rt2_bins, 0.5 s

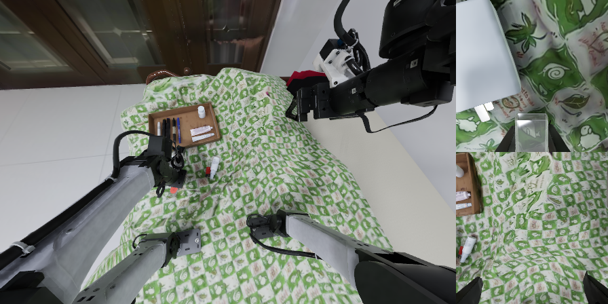R 278 -233 326, 46 1 -89, 0 -100 -1, 92. L 223 166 34, 11 -3 -99, -35 -94 -1, 28. Camera 89 17 568, 39 -13 -91, -15 -99 7

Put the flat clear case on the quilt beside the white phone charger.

0 128 128 128 128 128 128 0 129 128 128 128 127 128 200
